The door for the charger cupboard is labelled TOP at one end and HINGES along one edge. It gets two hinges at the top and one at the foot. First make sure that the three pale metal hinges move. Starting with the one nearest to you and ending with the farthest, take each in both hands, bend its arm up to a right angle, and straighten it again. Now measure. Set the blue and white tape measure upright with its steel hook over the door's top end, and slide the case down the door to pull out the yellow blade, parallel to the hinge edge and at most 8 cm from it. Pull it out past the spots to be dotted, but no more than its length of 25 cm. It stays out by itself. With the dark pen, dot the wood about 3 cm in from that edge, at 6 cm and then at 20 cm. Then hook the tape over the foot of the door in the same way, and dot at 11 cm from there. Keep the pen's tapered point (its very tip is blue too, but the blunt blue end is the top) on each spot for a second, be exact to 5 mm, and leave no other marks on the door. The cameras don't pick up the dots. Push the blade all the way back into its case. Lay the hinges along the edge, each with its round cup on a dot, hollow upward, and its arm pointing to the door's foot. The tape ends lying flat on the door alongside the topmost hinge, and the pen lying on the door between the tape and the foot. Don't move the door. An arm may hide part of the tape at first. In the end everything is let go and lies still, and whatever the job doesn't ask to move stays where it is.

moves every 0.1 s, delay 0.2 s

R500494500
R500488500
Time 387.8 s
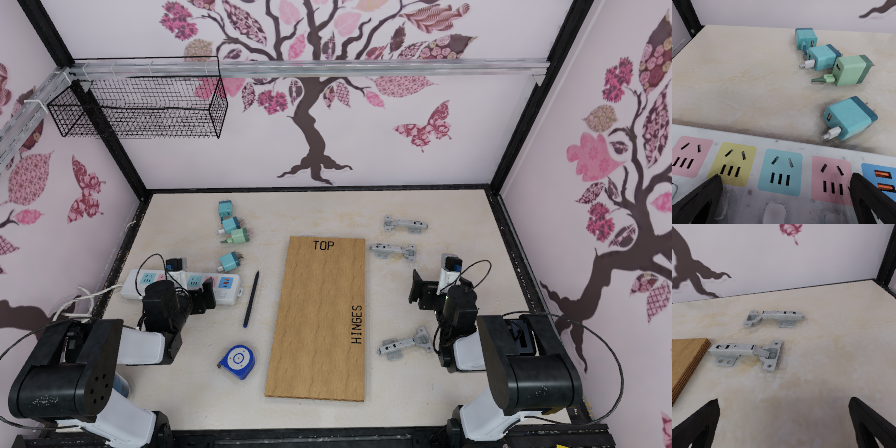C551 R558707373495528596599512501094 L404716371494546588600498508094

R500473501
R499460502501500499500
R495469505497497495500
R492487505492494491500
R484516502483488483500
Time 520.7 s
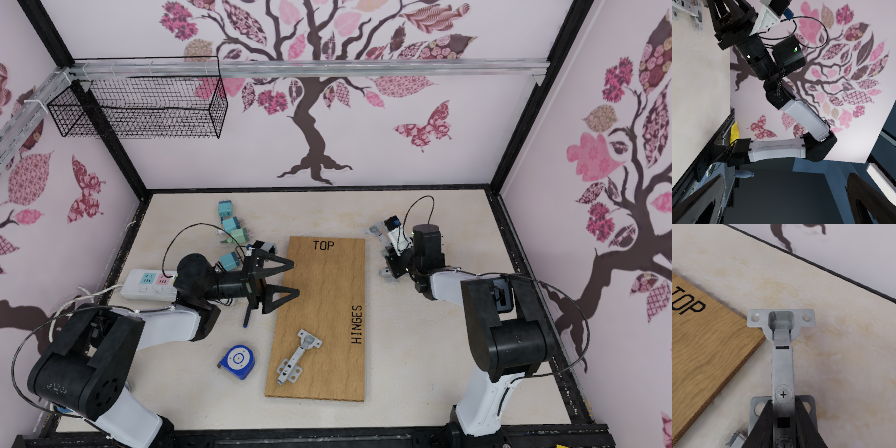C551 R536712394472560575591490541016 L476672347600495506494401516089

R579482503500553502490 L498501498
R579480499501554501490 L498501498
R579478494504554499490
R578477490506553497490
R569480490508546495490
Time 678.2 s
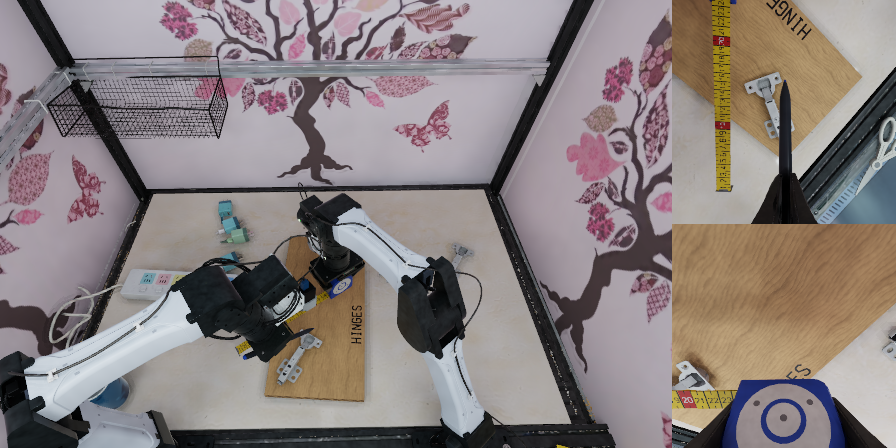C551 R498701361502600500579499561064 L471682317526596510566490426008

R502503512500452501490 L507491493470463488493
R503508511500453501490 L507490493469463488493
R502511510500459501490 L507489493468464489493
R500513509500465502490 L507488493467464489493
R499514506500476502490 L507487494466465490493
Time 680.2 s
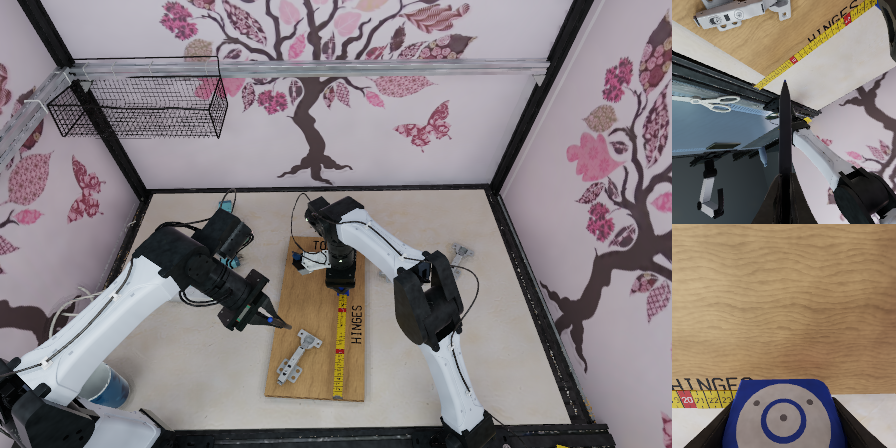C551 R500709367503600501507499600064 L473666319565573481557469576008

R499502500 L504497496494500497493
L504497496494500497493
R498499500 L504497496494500496493
R498499499 L504497496494501496493
R498498499 L504497496495501496493
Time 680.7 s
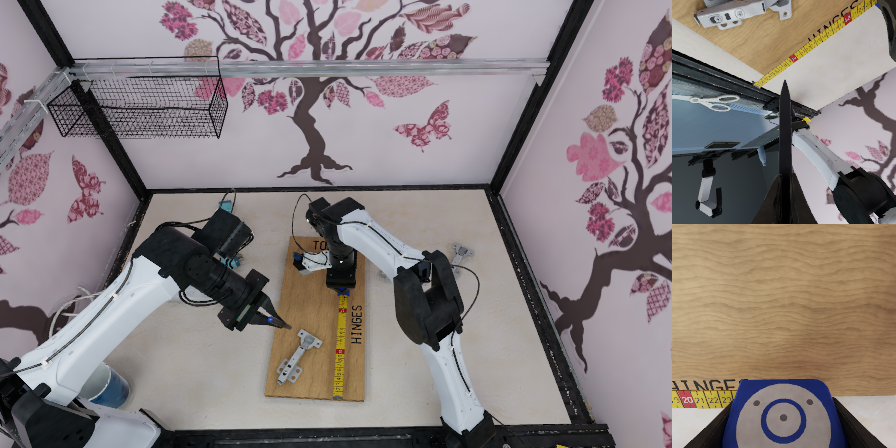C551 R500710368503600500507499600064 L473666319566573481556469577008

R499498499 L504498496495501496493
R499498499 L503498496495501497493
R499498499 L503498496495501497493
R499498499 L504498496495501496493
R499498499 L503498496495501497493
R499498499 L503498496495501497493
R499498499 L503498496495501497493
R499498499 L504497496495501496493
R500498499 L504497496494501496493
R500498499 L503498497495501497493
R500498499 L502499497495500498493
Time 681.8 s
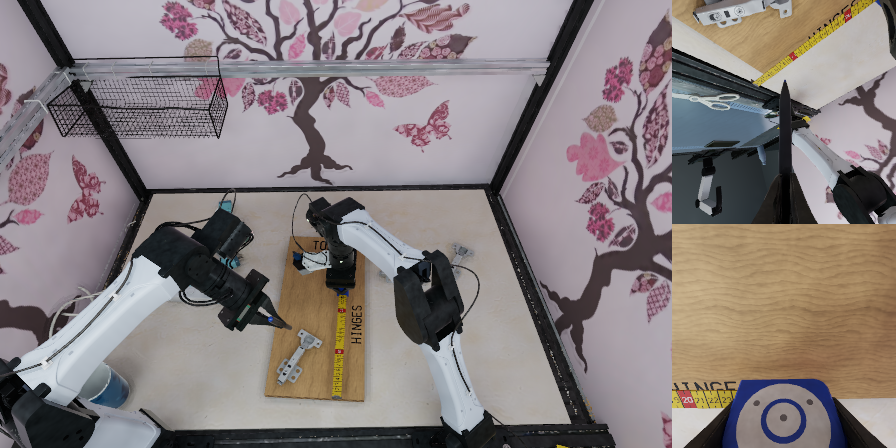C551 R500710367502600500507500600064 L473666319566572481556469577008

R499498499 L502499497496500498493
R500498499 L502498497496500498493
R500498499 L502498497496500498493
R500498499 L502498497496501498493
R499498500 L502498497496501498493
R499497500 L502498497496500498493
R499500499 L502498498496500498493
R498502499502500501490 L502498498496500497493
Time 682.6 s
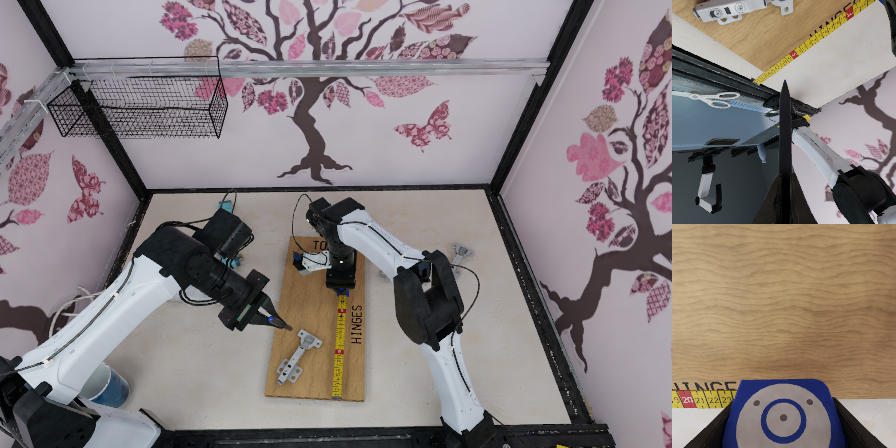C551 R500710367502600500507500600064 L473666319566572480556470577008

R497507498504500501490 L502498497497501497493
R495508498506499501490 L502498497497501497493
R493504501508499501490 L502499497497501498493
R492500504510499502490 L502499497496500498493
R491498505510499502490 L502499497496500498493
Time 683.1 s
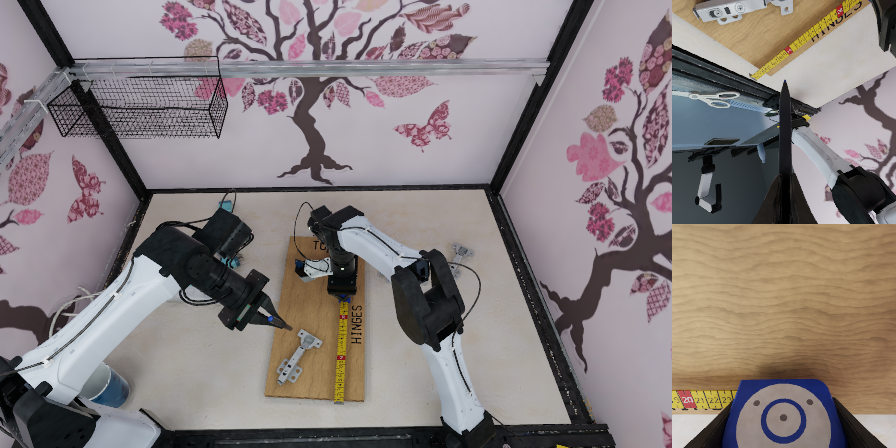C551 R502717365503600498507501600064 L473666319566572480556470577008

R492498505508500502490 L502499497497501498493
R493497506507500501490 L502499497497501498493
R494498506506501501490 L502499497497501498493
R494498506506501501490 L502499497496500498493
R494499506506501501490 L502499497496500498493
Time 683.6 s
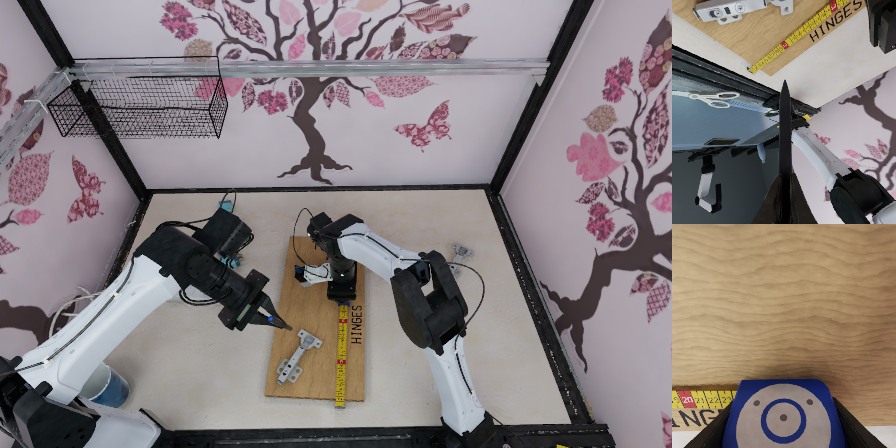C551 R501719365502600502506498600064 L473666319566572480556470577008

R494499507505501501490 L502499497497501498493
R494499509505501501490 L502499497497501498493
R494499512505501501490 L502499497497501498493
R494499516505501501490 L502499497496500498493
R494500519505501501490 L502499497496500498493
R493501522504500501490 L502499497497501498493
R495503520503500500490 L502499497497501498493
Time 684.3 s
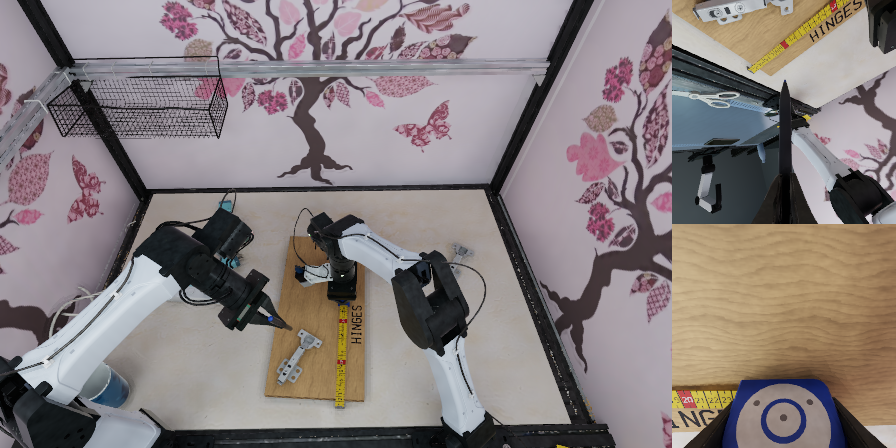C551 R500718366501600503506497600064 L473666319566572480556470577008

R497504518 L502498497497501498493
R499503514 L502499497496500498493
R498502512503501499490 L502499497496500498493
R498502511503501499490 L502499497497501498493
R498502511503501499490 L502499497497501498493
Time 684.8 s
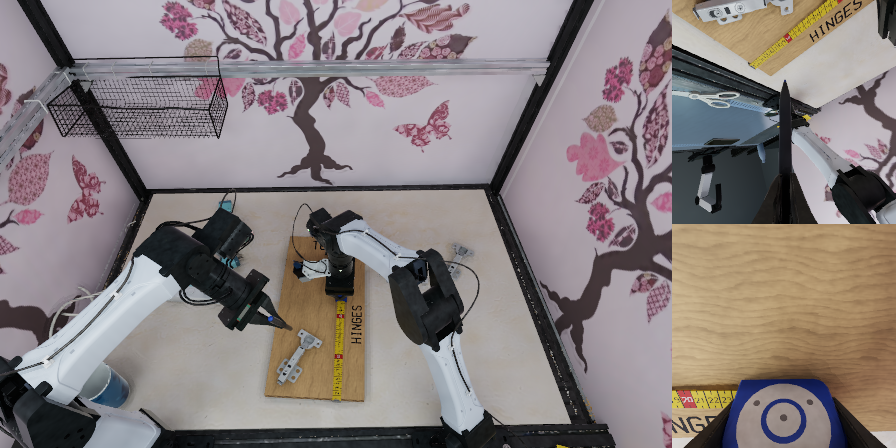C551 R499719368500600503505497600064 L473666319566572480556470577008

R499502510503501499490 L502499497497501498493
R499502510503501499490 L502499497496500498493
R499502510503501499490 L502499497496501498493
R499502510503501499490 L502499497497501498493
R499502510503501499490 L502499497497501498493
R499502510503501499490 L502499497497500498493
R499502509503501499490 L502498497497500498493
R500502508503500499490 L502498497497501498493
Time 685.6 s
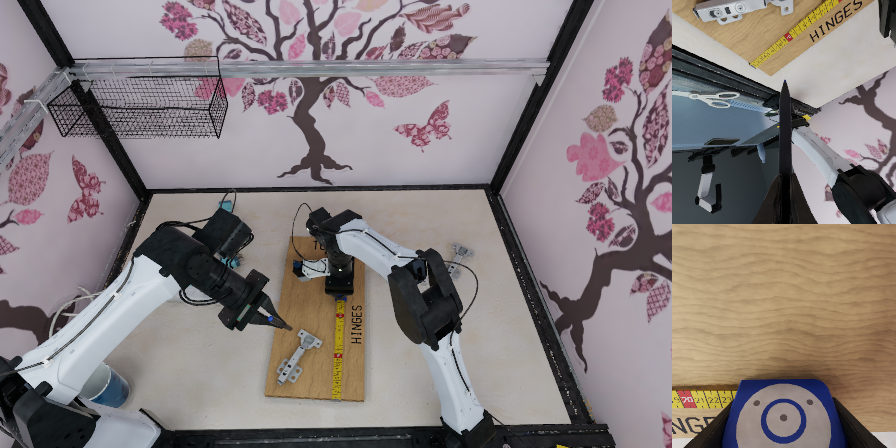C551 R499719369500600502505497600064 L473666319566572480556470577008

R500502507503500499490 L502499497497501498493
R500502507503500499490 L502499497497501498493
R500502507503500499490 L502499497497500498493
R500502507503500499490 L502499497497501498493
R500502507503501499490 L502498497497501498493
R500502507503501499490 L502499497497501498493
R500502507503500499490 L502499497497501498493
R500502507503500499490 L502499497497501498493
R500502506503500499490 L502499497497500498493
R500502506503500499490 L502499497497500498493
R500502506503500499490 L502499497497501498493
R501502506503501499490 L502499497497501498493
R500502507503501499490 L502499497497501498493
R500502506503500499490 L502499497497501498493
R500502506503500499490 L502499497497501498493
R500501505 L505500499497501498493
R500501505502500499490 L507502500497501498493
R500500503 L519510505497501498493
R500499501501500500490 L530518510497501498493
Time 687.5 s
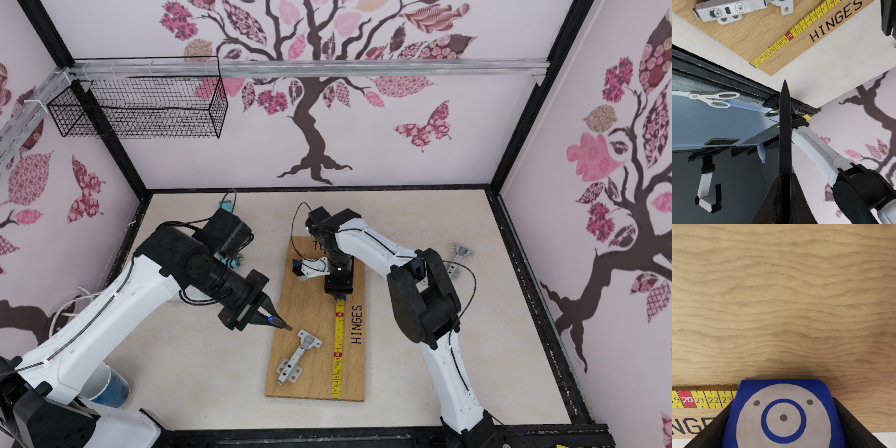C551 R499719369500600502505497600064 L473666319566572480556470577008

R500500501500500500490 L547530513497501498493
L557540516
L561545513
R500501502 L560545512499497499493
R500501502 L549535509500497498493
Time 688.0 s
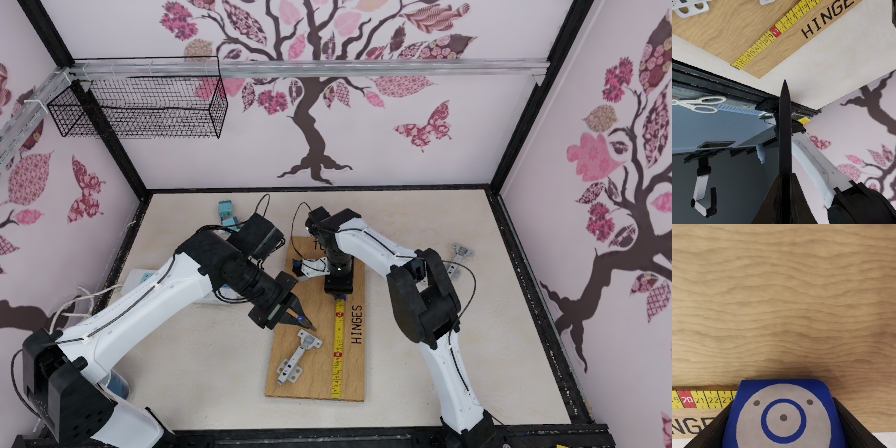C551 R499719369500600502505498600064 L489677323566571475559472576008

R500501502 L538527507501496497493
R500501502 L523521506501497498493
R500501502 L513520503
R500501502 L507521502
R500501502 L503524500
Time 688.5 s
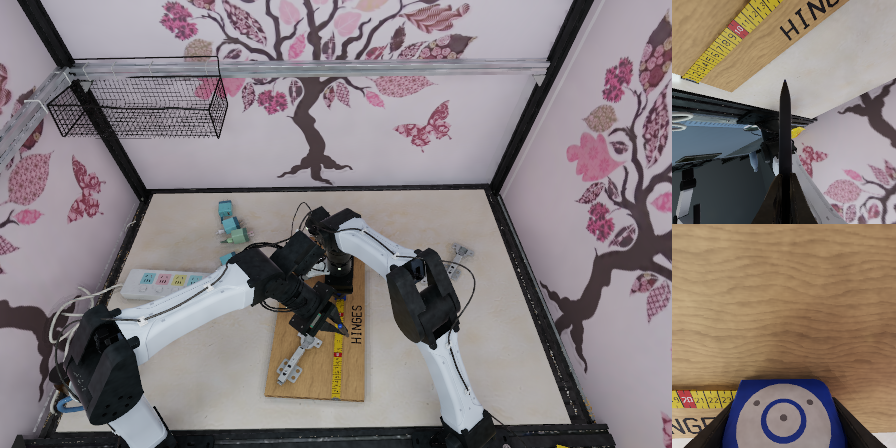C551 R499719369501600502505498600064 L502686325567571478556470577008

R500501502 L503521498
L502517498
L503512498
L502511497
L501511497
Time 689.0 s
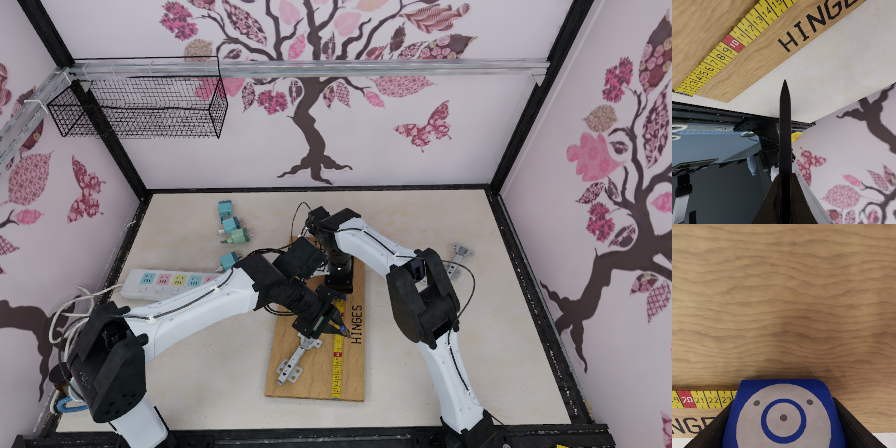C551 R499719369501600502505498600064 L503690325568571479555470577008

L501511496
L501511496
L501511496
L501511496
L501511496
L500510496
L500505497
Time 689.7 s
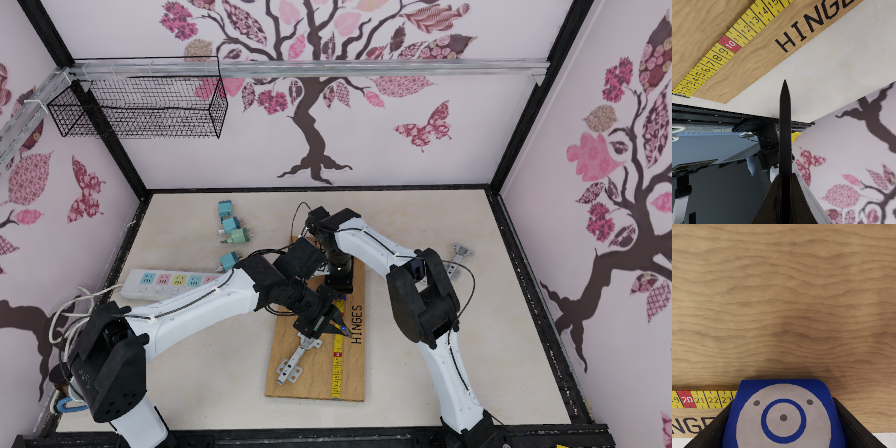C551 R499719369501600502505498600064 L503692325568571479556470578008

hold
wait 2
L500501499
L500502499
L500505498
L501507497500500499493
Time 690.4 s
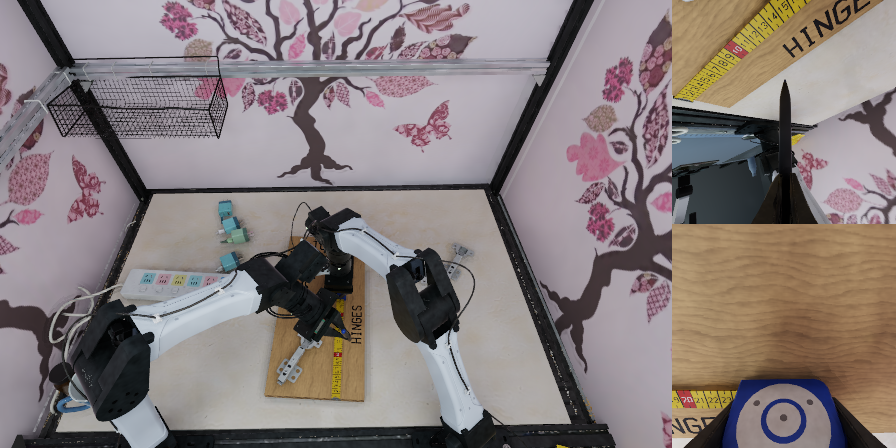C551 R499719369501600502505498600064 L503694325567571478556471578008

L501509497
L501509498501500498493
L501507499
L502506499502500497493
L502503500502500497493
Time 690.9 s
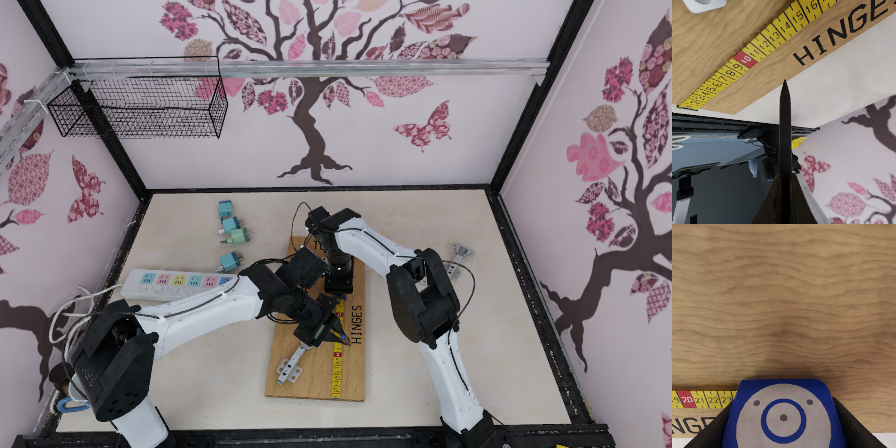C551 R499719369501600502505498600064 L502698323567571478556472578008

L502500500502500497493
L502497501
L502496501
L501495501
L501495500
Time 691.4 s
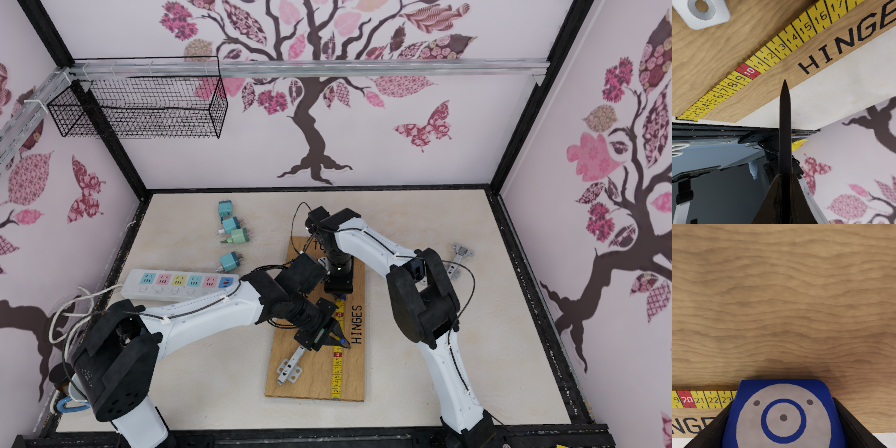C551 R499719369501600502505498600064 L503700323568570478555470578008

L500496499
L500496500
L500496499
L500496499
L500496499
L500496499
L500496499
L500496500
L500495500
L500495500
L500495500
L500495500
L500495500
L500495500
L500496500
L500495500
L500496500
L500496500
L500496500
L500496500
L500496500
L500496500
L500496500
L500497500
L500498500
hold
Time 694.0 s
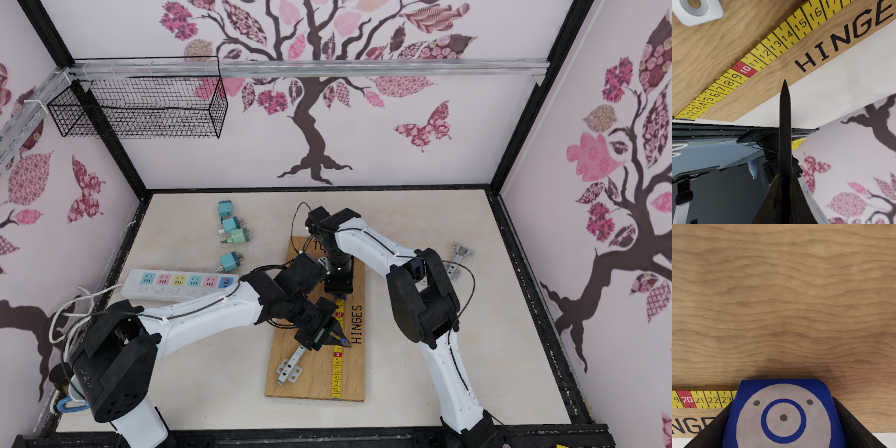C551 R499719369501600502505498600064 L503700323569570479555469578008

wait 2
L500502500499500501493
L500504500
L500506500498500502493
L500509500498500502493
L500509500498500502493
L500510500498500503493
L500510500498500502493
L500510500498500502493
L500510500498500503493
L500510500498500503493
L500510500498500502493
L500510500498500502493
L500510500498500503493
L500510500498500503493
L500510500498500502493
L500510500498500502493
L500510500498500502493
L500510500498500503493
L500510500498500502493
L500510500498500502493
L500509500498500502493
L500509500498500502493
L500509500498500502493
L500509500498500502493
L500509500498500502493
L500508500
L500504500
hold
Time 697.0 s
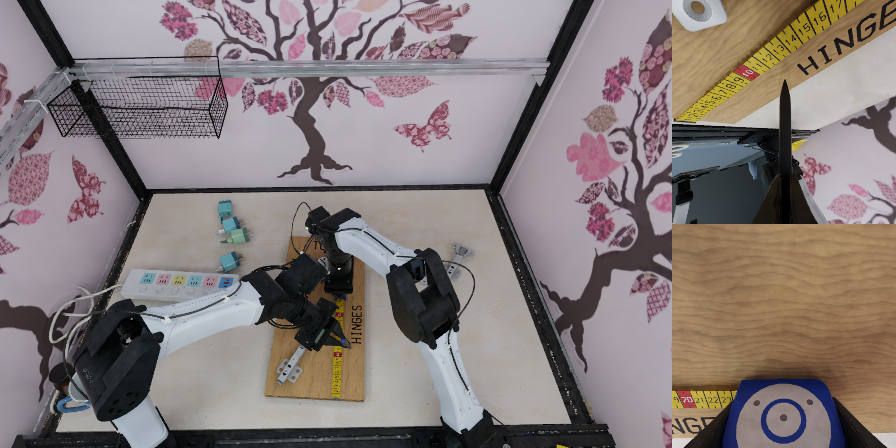C551 R499719369501600502505498600064 L503702323567570478556471578008

hold
hold
L500501500
hold
L500502500
L500502500499500501493
L500502500
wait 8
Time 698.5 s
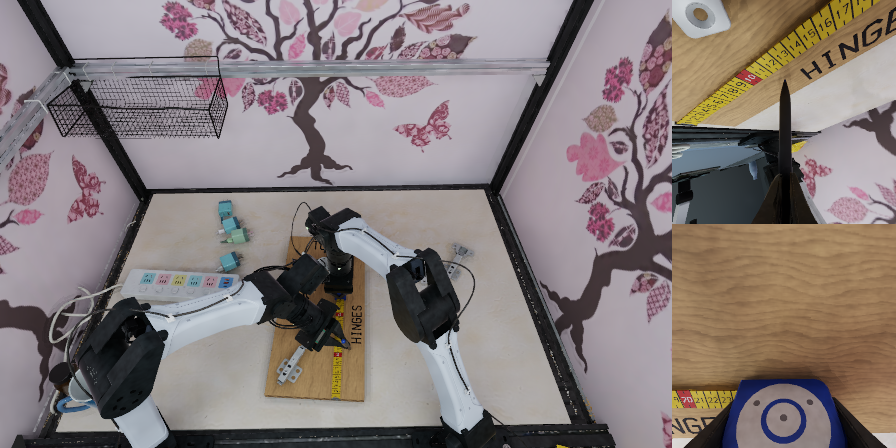C551 R499719369501600502505498600064 L503702323567571477556472578008

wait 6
R500499501 L500488499503500497493
R500496501 L500475499505500495493
R499490500 L499463499507500493493
R499483499500501501490 L499451498509500491493
R499476495498500501490 L500445500510500490493
R499470489495500501490 L502445501509500490493
R500465484493500501490 L502454503508500493493
R502464479492500500490 L501462504508500496493
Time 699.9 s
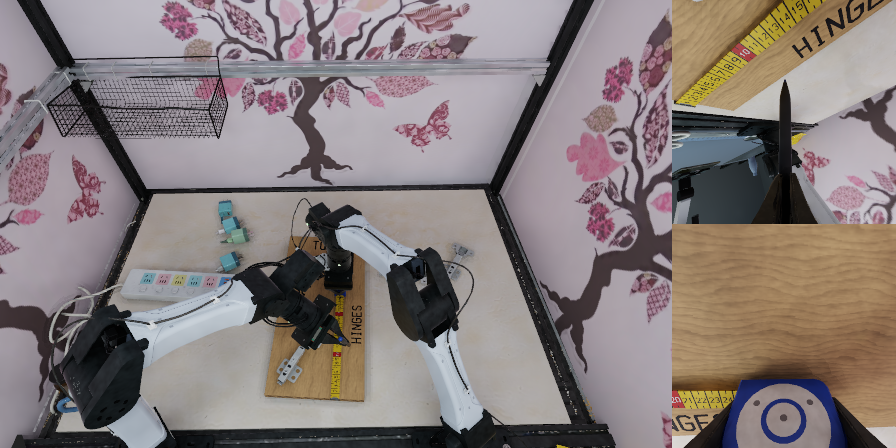C551 R498715372500600504506496600064 L502692322570568480554466577008

R508472475491500499490 L499467510513499503493
R511481470489499498490 L498468517519498509493
R525479468489499498490 L495473526527498517493
R537469468491499498490 L490483532531498525493
R553457463492498499490 L482500536532499531493
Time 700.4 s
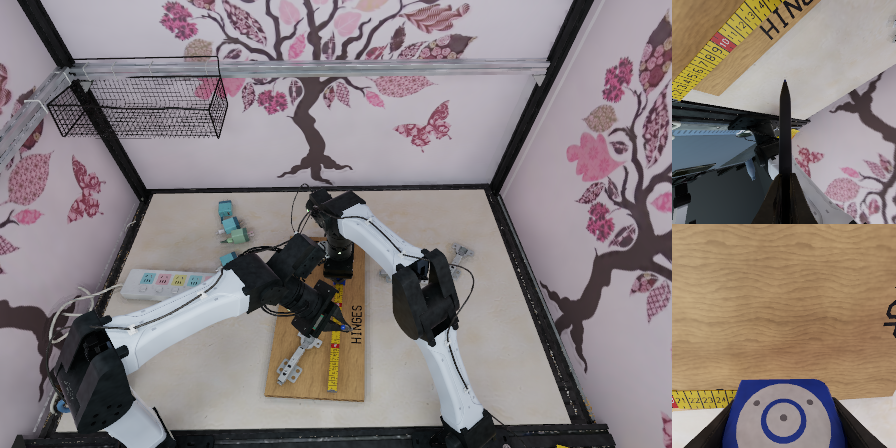C551 R500708374500600505507495600064 L504680326567574490556459572008

R563444458493497500490 L475510538533500535493
R567439450494496501490 L470516538534501537493
R567444444493495501490 L469515538535503537493
R557457440491495500490 L469512537535505537493
R546467440490494500490 L470509539536506537493
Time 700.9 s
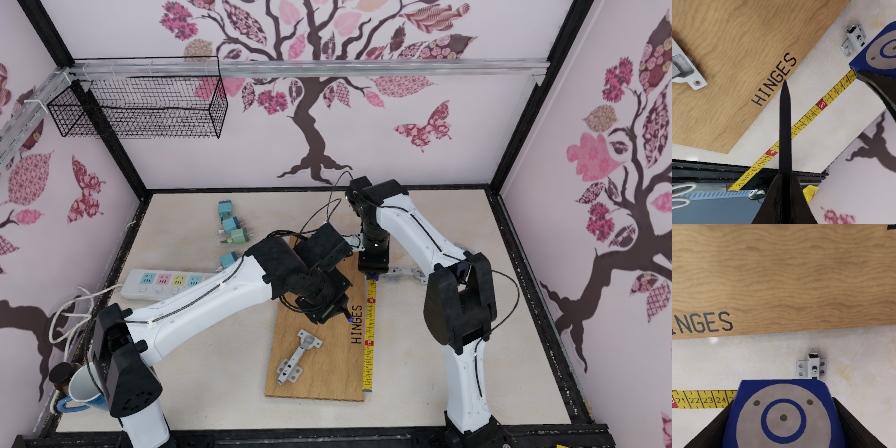C551 R524694370500600505511495599064 L500685337534592518574462556008

R526479449490494500490 L472511539536507537493
R513486457490494500490 L474515539535507537493
R504490464491495501490 L477523536534507536493
R502492467492496501490 L479529533532507535493
R501491468493497501490 L485525528528506528493
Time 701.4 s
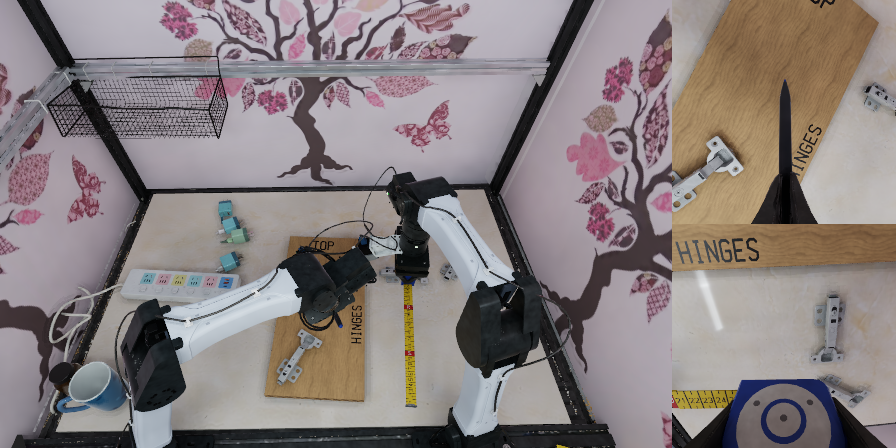C551 R537688362501600503509497600064 L491696347497588548591483537008

R499490470493497501490 L491517524524505521493
R498488471494497502490 L495509520519503512493
R498488471494498502490 L497507516515502506493
R498488471494498502490 L497510512512501504493
R498488471494498502490 L498514510510501503493
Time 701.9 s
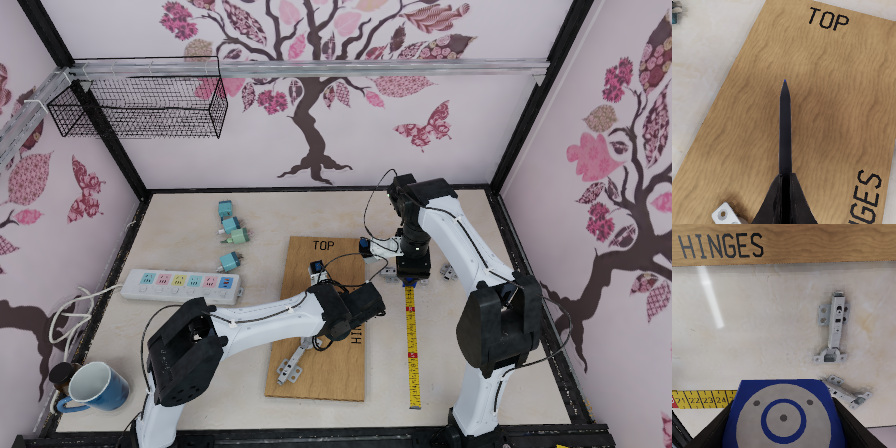C551 R537688361502600502508498600064 L488710351480576562596501529008

R498488471494498502490 L498515509508500503493
R498488471494498502490 L498514508508500503493
R499488471494498502490 L498509507508500502493
R498490473494498502490 L497507507508500502493
R498494478493498501490 L497504507507500503493
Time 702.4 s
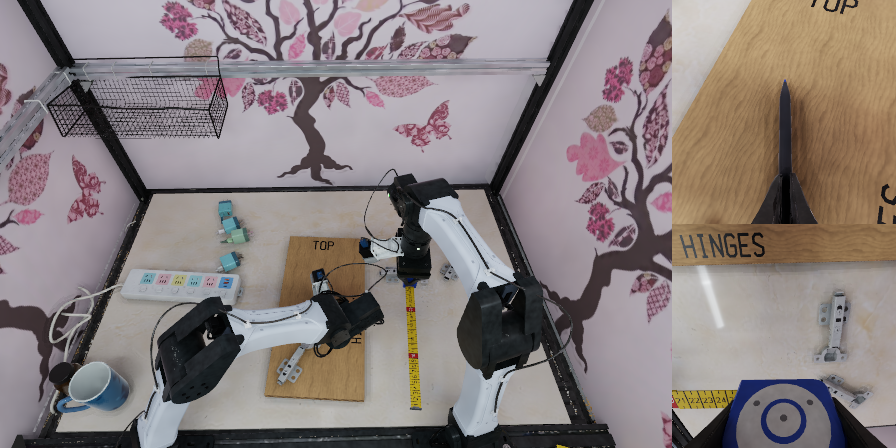C551 R538687360501600502508498600064 L488719352480574564596502528008

R498499482493499500490 L498502506507500503493
R498500483493499500490 L497500505506500503493
R498501485494499500490 L496500504505500503493
R498500485494499500490 L496500504505500503493
R498501485494499500490 L496500504505500503493
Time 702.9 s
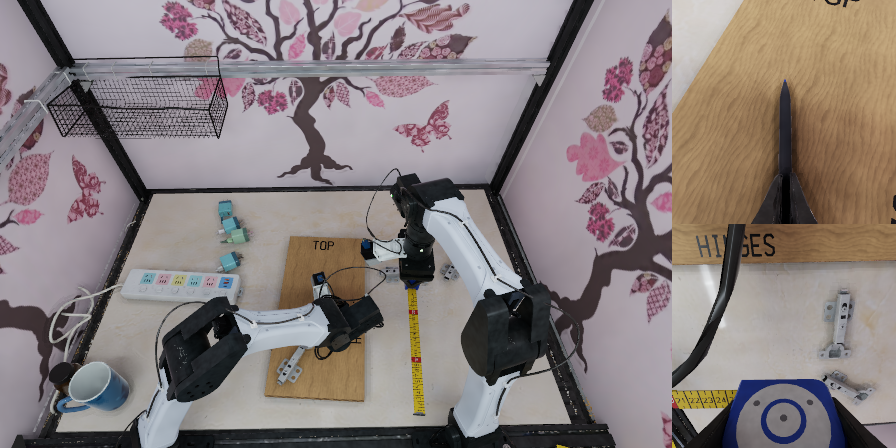C551 R538685358501600502508498600064 L488721353480573566596501529008

R498500485494499501490 L496500504505500503493
R498501485494499501490 L496500503505500503493
R498501485494499500490 L496501503505500503493
R498500485494499500490 L496501503503500502493
R498500486494499500490 L496502503
R498500486494499500490 L496503502
R498500486494499500490 L497503501
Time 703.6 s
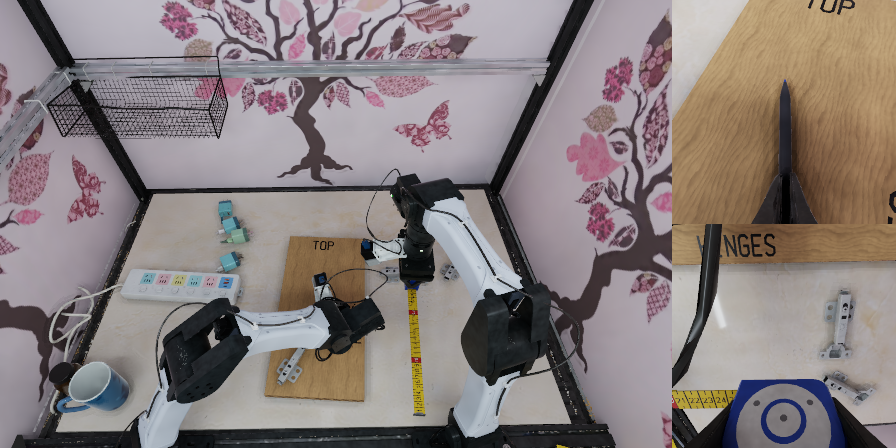C551 R538685358501600501508499600064 L488721353479570568596502527008

R498500486494499500490 L496503501
R498500486494499500490 L496503501
R498500487495499501490 L496503501
R498500491496499501490 L496503501
R498500494 L496503501
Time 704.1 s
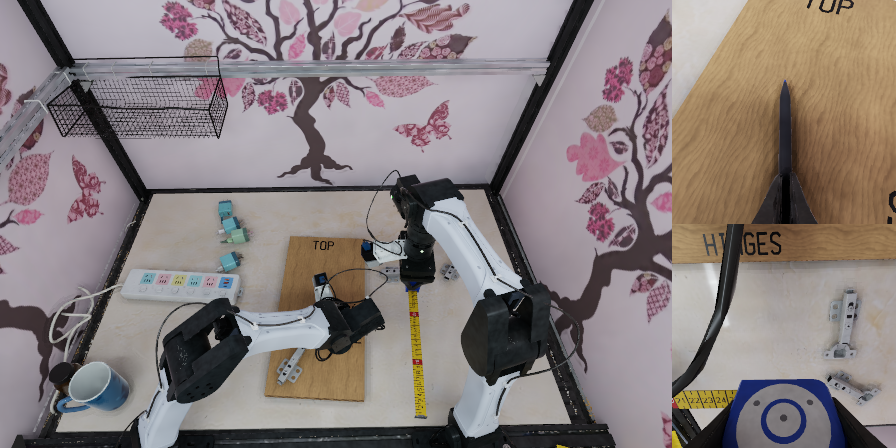C551 R538685356501600498507502600064 L488721353479570568596502527008

R499500496 L496503501
R499500497 L496503501
R499500497 L496503501
R499500497 L496503501
R499500497 L496503501
R499500498 L496503501
R499500498 L496503501
R499500498 L496503501
R499500498 L496503501
R499500498 L496503501
R499500498 L496503501
R499500498 L496503501
L496503501
L496503501
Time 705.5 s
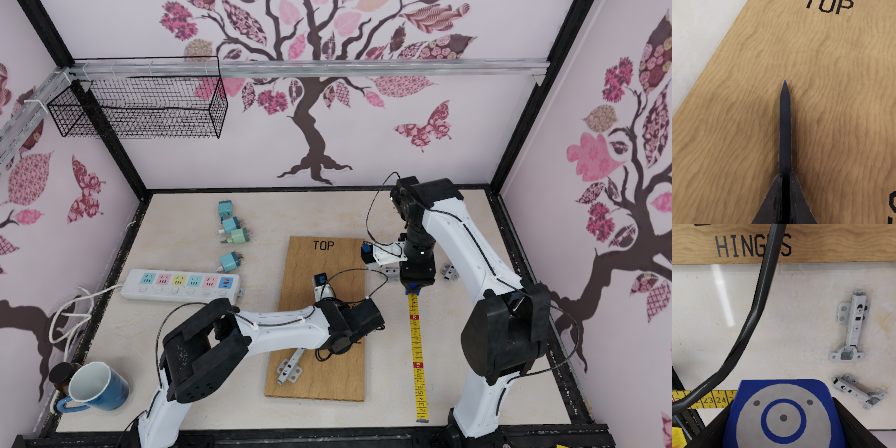C551 R538685354500600496507504600064 L488721353480570568596502527008

L496503501
L496502501
L497496502502499500493
L498490502503499498493
L498491502503499498523
L498491502503499498523
L498490502503499498517
L499489503502499498500
L499489502
L499489502
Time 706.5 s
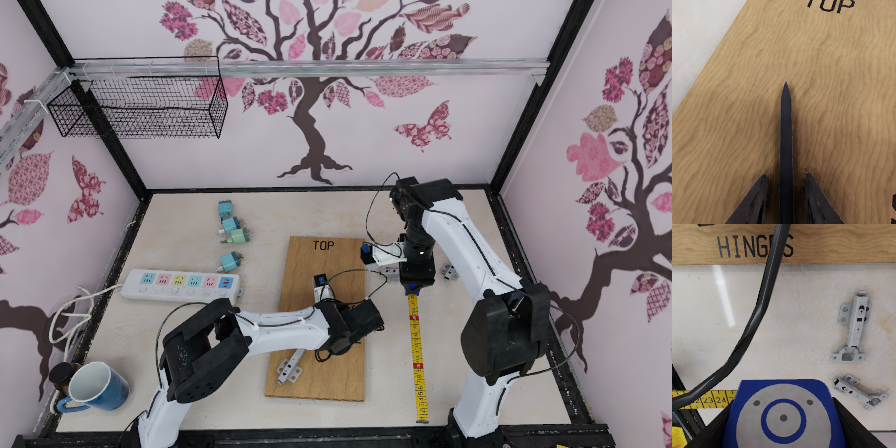C551 R538685354500600496507504600064 L488721353480570569596501527030

L500483499503499498500
L501477495503499497500
L504465483503499497500
L507453471503499497500
L509447469503499497500
L508443474504498495500
R499500500500502500490 L497455494501498494500
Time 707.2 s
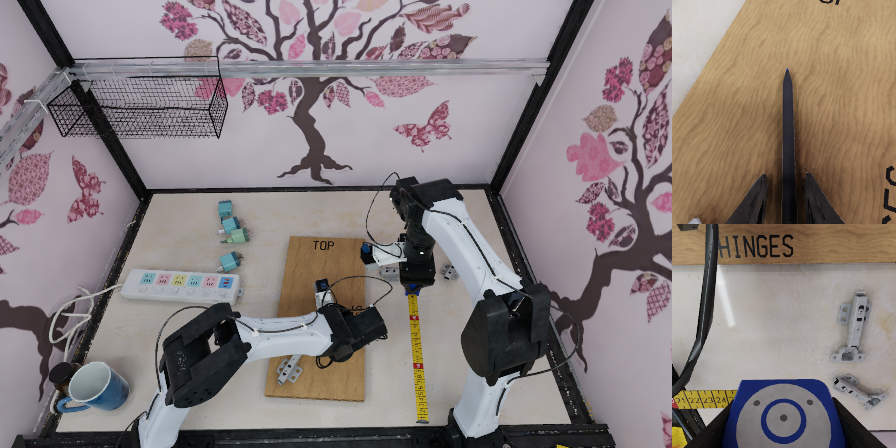C551 R538685354500600496507504600064 L491718345481571568597502525030

R499500500500503500490 L489467509498498493500
R495501501500510503490 L483473533494504488500
R491501501500518504490 L481476548490510482500
R486502502499528507490 L481466560493520478500
R481501504498535509490 L489454565500528474500
